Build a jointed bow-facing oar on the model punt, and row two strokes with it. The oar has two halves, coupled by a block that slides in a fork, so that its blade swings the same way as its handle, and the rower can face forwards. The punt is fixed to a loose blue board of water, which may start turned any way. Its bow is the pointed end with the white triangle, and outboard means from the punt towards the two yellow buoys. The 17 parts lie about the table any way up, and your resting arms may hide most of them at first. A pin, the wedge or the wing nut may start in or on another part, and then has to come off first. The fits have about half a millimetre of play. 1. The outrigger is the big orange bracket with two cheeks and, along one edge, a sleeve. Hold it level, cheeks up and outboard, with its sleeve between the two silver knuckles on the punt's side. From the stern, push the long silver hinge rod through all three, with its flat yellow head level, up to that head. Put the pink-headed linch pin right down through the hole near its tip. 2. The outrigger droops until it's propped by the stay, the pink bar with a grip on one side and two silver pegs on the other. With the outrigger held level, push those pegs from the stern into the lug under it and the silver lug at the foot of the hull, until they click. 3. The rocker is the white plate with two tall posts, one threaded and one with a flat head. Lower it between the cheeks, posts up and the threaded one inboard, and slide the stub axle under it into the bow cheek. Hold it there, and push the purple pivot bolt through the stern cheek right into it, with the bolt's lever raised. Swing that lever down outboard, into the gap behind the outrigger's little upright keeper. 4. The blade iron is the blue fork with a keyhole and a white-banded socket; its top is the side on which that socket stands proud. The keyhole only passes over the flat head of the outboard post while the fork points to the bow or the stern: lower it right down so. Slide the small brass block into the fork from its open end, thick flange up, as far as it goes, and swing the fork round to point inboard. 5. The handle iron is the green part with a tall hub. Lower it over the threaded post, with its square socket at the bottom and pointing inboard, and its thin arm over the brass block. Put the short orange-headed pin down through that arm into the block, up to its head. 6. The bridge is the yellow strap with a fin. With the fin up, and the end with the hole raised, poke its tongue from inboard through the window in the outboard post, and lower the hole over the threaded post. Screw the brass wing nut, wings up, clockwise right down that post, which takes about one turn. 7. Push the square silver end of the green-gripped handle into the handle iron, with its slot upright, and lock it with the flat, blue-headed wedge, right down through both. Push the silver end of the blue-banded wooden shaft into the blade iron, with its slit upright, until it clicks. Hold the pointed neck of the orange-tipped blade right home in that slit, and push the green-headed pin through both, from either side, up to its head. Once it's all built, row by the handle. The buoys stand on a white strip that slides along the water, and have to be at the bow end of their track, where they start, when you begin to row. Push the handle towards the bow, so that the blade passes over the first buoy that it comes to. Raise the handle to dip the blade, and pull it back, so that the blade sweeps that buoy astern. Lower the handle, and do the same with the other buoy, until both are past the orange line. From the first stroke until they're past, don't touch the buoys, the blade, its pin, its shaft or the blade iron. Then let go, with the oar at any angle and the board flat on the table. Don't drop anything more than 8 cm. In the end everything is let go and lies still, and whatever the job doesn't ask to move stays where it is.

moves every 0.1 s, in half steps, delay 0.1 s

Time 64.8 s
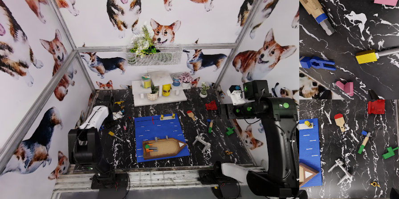C548 R592631344497585552600502503090 L427691362481597513554522418042

L489512487475556474500
L490514488481556472500
L493514492484556469500
L498518490486556466500
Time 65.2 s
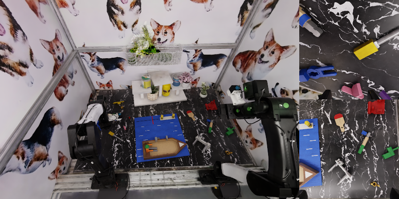C548 R592631344497585552600502503090 L422694362492599506534508406042

L502520492489556465500
L508520493494552465500
L515518492495548466500
L519510494499540468500
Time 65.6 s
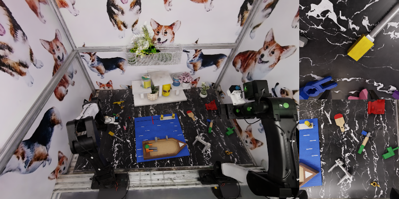C548 R592631344497585552600502503090 L420700361504600500511500401042

L520502497501528473500
L520498497502522474500
L522500498502520474500
L522504498502522474500
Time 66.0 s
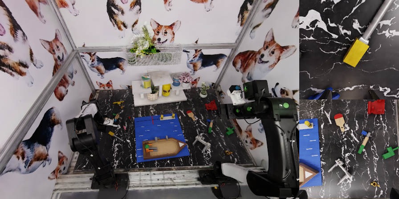C548 R592631344497585552600502503090 L420702361511599499498499400042

L520508497502522474500
L520502497501518476500
L518498496501510480500
L518492496500506482500
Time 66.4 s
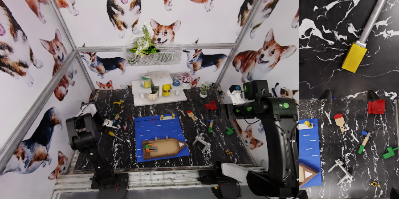C548 R592631344497585552600502503090 L421704361516599498488500401042

L517490498501502485500
L515490497501500485500
L515490497500498487500
L513490496499498488500
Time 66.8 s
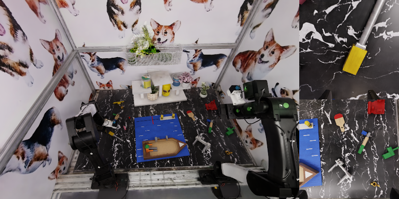C548 R592631344497585552600502503090 L422704361518598499487501401042

L512492495498498490500
L506494497498500495500
L502496496
hold
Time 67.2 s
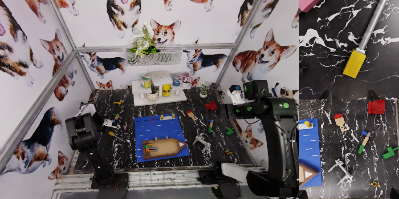C548 R592631344497585552600502503090 L423703360522597499488501401042

hold
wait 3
L503520499498498499500
L505534498
L507540499499496497500
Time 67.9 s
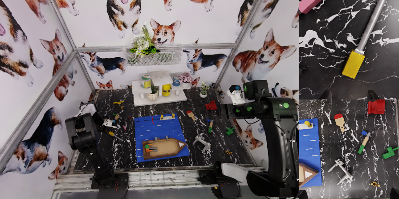C548 R592631344497585552600502503090 L423704360523597498488501401042

L511544497
L512540499
L511536501
L511530501499496497500
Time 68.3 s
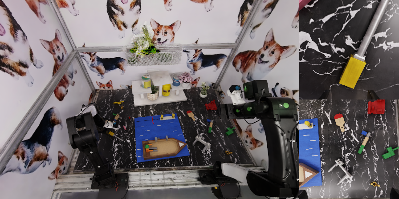C548 R592631344497585552600502503090 L424709360523597498488501401042

L512528499
L512528499
L515530497
L515528497
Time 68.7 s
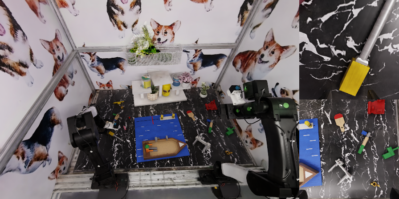C548 R592631344497585552600502503090 L424712360524597498489501401042

L513524498
L513516498
L511514497
L512512495
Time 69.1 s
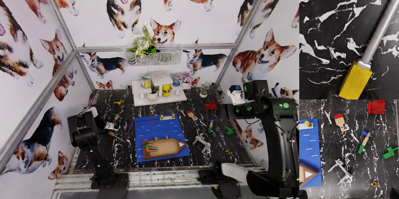C548 R592631344497585552600502503090 L424713360524597499490501401042

L512512495
L512510495
L509510496
L505506498
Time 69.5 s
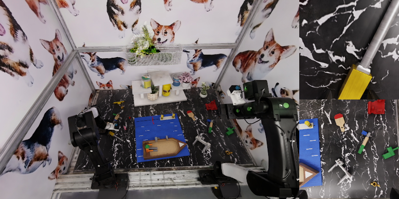C548 R592631344497585552600502503090 L425714360524597498490500400042

L503504499
hold
hold
hold
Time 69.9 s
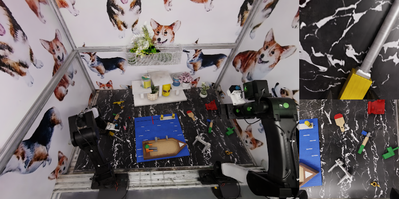C548 R592631344497585552600502503090 L426715360525597498491500400042

hold
L500500500500500500460
L500500500500500500460
L498498499500500500475
L498500499500500500476
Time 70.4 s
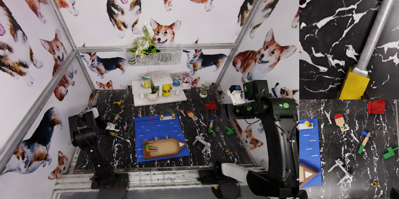C548 R592631344497585552600502503090 L426715360525597498491500400025

L498500499500500500476
L498500499500500500477
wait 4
L500498500500484500490
L500498500500468500490
L500498500500454500490
L496498503502446501490
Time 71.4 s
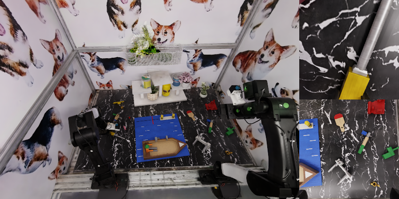C548 R592631344497585552600502503090 L426715359525597500500500400024

L494498503502442501490
L491498504502440501490
L490498506501454503514
L488498505501470503509
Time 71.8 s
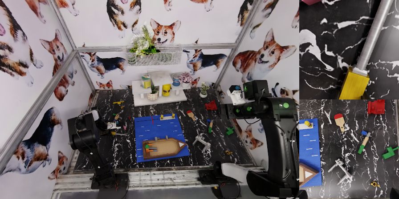C548 R592631344497585552600502503090 L427715360526596506525500403025

L487498502500482504508
L487496504503490506500
L486496506503492506500
L486496506503494506500
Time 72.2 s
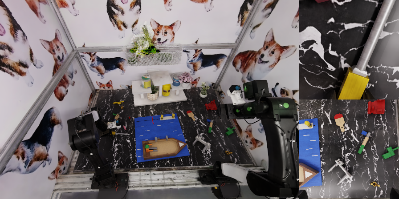C548 R592631344497585552600502503090 L427715359526596506530498405033

L486498506503496506500
L487498504503510506500
L492498503502526505500
L496498503501538503500
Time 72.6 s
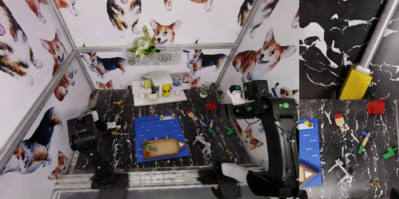C548 R592631344497585552600502503090 L426715360525597507529500404033

L498498504499546502500
L504498502498550499500
L508500497495554497500
L512500495495542497500
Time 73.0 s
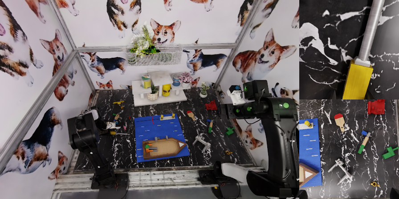C548 R592631344497585552600502503090 L425715360523597504510501401033

L513500496496530495500
L513498493496518495500
L512498495496512495500
L513498498496510495500
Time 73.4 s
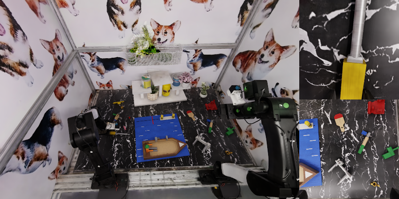C548 R592631344497585552600502503090 L425715360523597502502501400033

L513498498496510495500
L510500498496508495500
L510500498497504496500
L507500499
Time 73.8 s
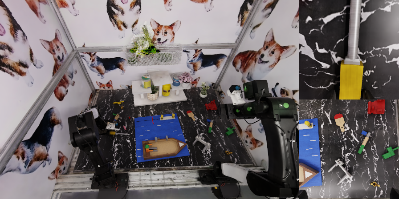C548 R592631344497585552600502503090 L425715360524597499498499400033

L504498500
L504498502
hold
hold
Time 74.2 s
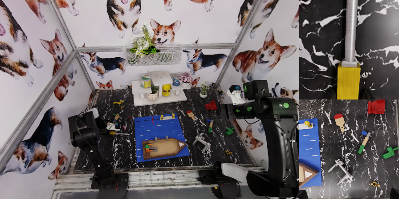C548 R592631344497585552600502503090 L426715359525597498498499400033

hold
hold
hold
L499500502500500500467
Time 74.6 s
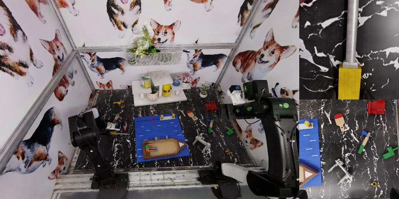C548 R592631344497585552600502503090 L426715360525597499498499400033

L499500502500500500467
L500500500500500500481
L500502500500500500481
L501502498500500500481
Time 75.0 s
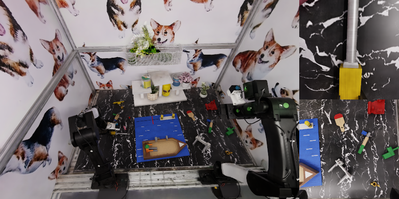C548 R592631344497585552600502503090 L426714360525597499498499400020

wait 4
L501502498500500500514
L501502498500500500508
L501502498498500499507
hold
hold
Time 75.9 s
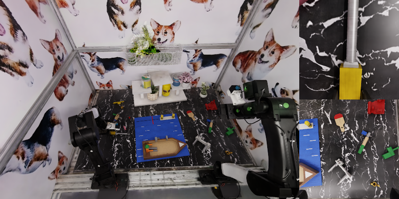C548 R592631344497585552600502503090 L426714360525597499498499400028

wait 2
L505500498500504500500
L513500498500508500500
L515500497499510497500
L511500497499508497500
L505500496
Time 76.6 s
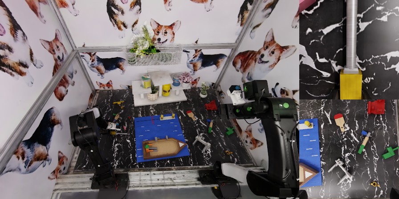C548 R592631344497585552600502503090 L428715360526597498495500400028

L503500495498504499473
L502500496498502499473
L502500496500502500482
L502500496500502500481
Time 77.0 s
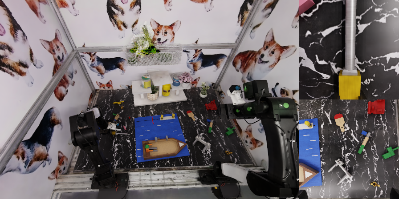C548 R592631344497585552600502503090 L428715360526597498494500400020

L502500496500502500481
L500500496
hold
hold
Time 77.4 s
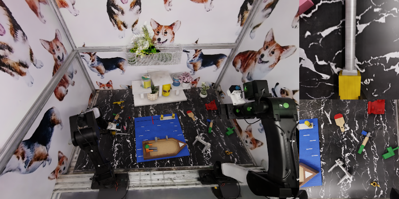C548 R592631344497585552600502503090 L428715360526597498493500400020

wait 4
R510520519507500499500 L499488497
R522542536513500498500 L499476497
R521540538514498498500 L500474500
R520534553522496498460 L497466505
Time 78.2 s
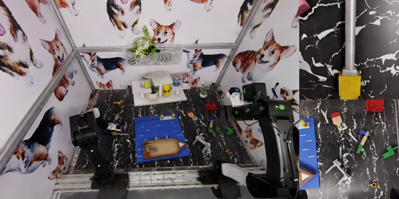C548 R595639345499586551600501500090 L429715358527596495493497400019

R520530565530494495460 L495458513505500503490
R523538568530494495472 L494452520510500503490
R527540573531494493492 L510444516517504502490
R528536580533492493500 L527440509524508501490
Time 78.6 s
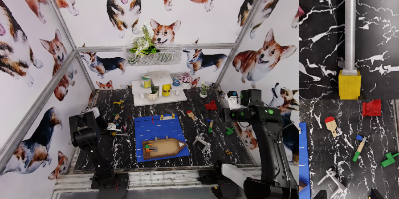C548 R599648352500582558600500500043 L429712357528596494493496400019

R527534577534492491500 L539440503528510499490
R529530578535494489500 L552442496532514494490
R530528581536494487500 L556444497533514493490
R531526579536494487500 L556444500536516492490
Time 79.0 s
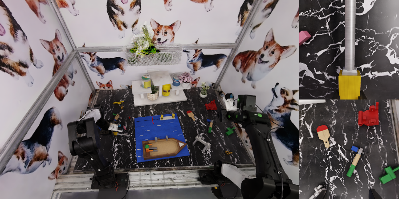C548 R604659361502576565600497500043 L436704353528596502486506401019

R532528578536496487500 L559442504537516490490
R532530580536496487500 L559440504538516488490
R532532580533496488500 L558442506536516487490
R534532581532496485500 L561442505535518485490
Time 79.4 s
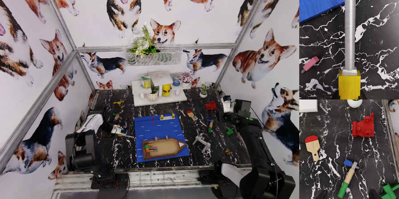C548 R608669369505569572600492500043 L445697349533594512477520405019

R536530582535496485500 L562444503535518485490
R534526577536496483500 L563446501533518484490
R536526578534498482500 L564446499534518482490
R536522578535498480500 L567446501534518482490
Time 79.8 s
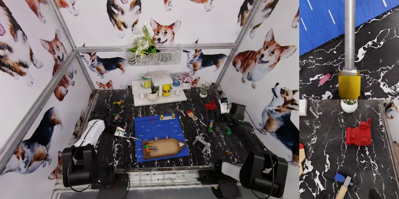C548 R613680378508562578599487500043 L455692345540590519470533410019

R538520579535498480500 L565450500533518481490
R541524573532500483500 L568450500532518478490
R542522574529500484500 L568450500532518478490
R540520571525500486500 L568450500530516477490
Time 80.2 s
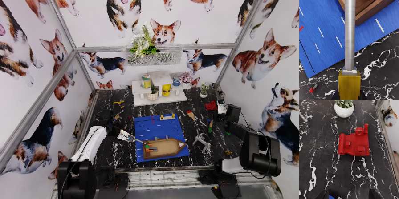C548 R618690388511555583598482499043 L464688341549584523462544419019

R538524570522500489500 L570450500530516477490
R538524570519500490500 L572452501529516475490
R538518574520500492500 L572454501527516474490
R530496559520498492500 L574452501528518472490
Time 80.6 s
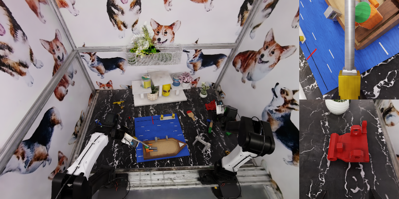C548 R623700395513554583598480498043 L474685336558578524457554428019

R518478539517498493500 L573450502528518472490
R509468525514498494500 L570448505528516472490
R505472521513498496500 L550452513524510476490
R504476518511498497500 L544452514523508478490
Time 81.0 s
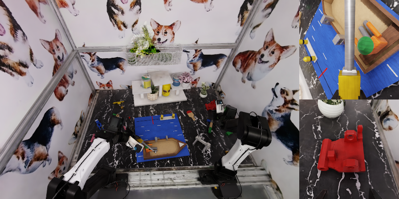C548 R625700398514551585598479497043 L483683332567571522455563437019

R503480515509498496500 L542454515520506479490
R502486513506498497500 L542456511519508481490
R501492507 L538456513519506481490
L536456514519506481490
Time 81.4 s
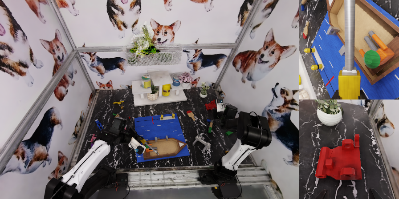C548 R625697400514547587597477496043 L487682331571567522455567441019

R500504500 L534456513518506482490
R498506499 L531456514516506482490
R498506499 L531456514516504482490
L528458515516504483490
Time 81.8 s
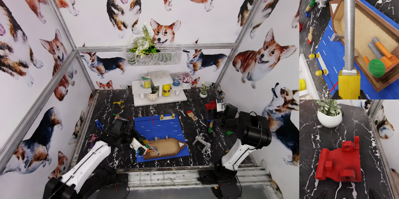C548 R625697400514547587597477497043 L490681330573565521455569443019

L524460515515502485490
L518458516515500485490
L516460517514500487490
L516462517514500487490
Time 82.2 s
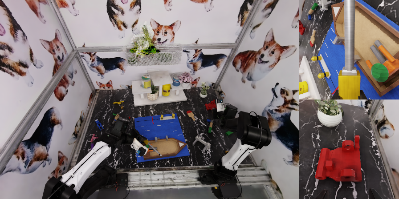C548 R625698400514547587597477497043 L491681330575563521455570445019

L516462517514500487490
L516462517513500489490
L512466515512500490490
L510474512509500491490
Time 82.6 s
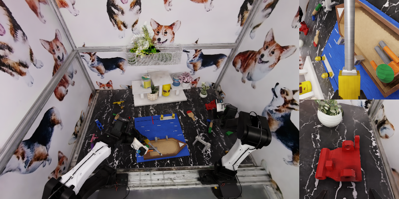C548 R625698400514547587597477497043 L492679331576561522457573446019

L506478510507500495490
L504484509506500497490
L502490505
L500494504
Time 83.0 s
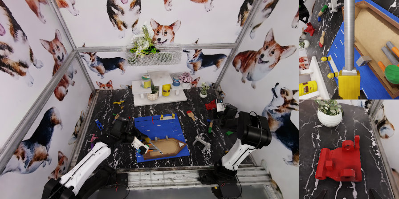C548 R625698400514547587597477497043 L493676332578558524459576449019

L499496502
hold
hold
hold
